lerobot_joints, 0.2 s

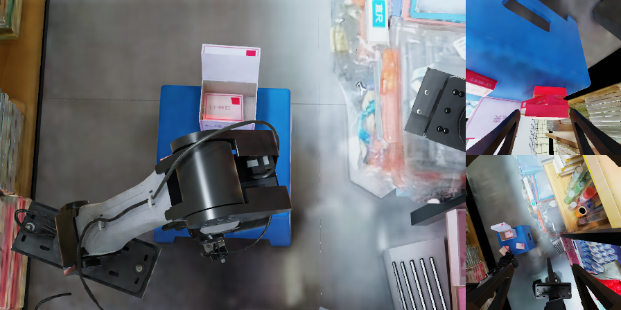R joints 15 78 100 -85 7 14, 277 -175 783, 46 0 -89, -1 -100 0, 92. L joints -57 132 27 11 -29 76, 166 138 320, 37 33 -87, -70 71 -3, 77. Camera -9 0 1459, 22 7 -97, 34 -94 1
{"right_j1.pos": 14.5, "right_j2.pos": 78.2, "right_j3.pos": 100.3, "right_j4.pos": -85.1, "right_j5.pos": 7.4, "right_j6.pos": 13.6, "right_grip.pos": 100, "left_j1.pos": -57.1, "left_j2.pos": 131.6, "left_j3.pos": 26.6, "left_j4.pos": 10.8, "left_j5.pos": -28.6, "left_j6.pos": 76.2, "left_grip.pos": 84}

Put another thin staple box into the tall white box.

{"right_j1.pos": 14.5, "right_j2.pos": 78.2, "right_j3.pos": 100.3, "right_j4.pos": -85.1, "right_j5.pos": 7.4, "right_j6.pos": 13.6, "right_grip.pos": 100, "left_j1.pos": -57.1, "left_j2.pos": 131.6, "left_j3.pos": 26.6, "left_j4.pos": 10.8, "left_j5.pos": -28.6, "left_j6.pos": 76.2, "left_grip.pos": 46}
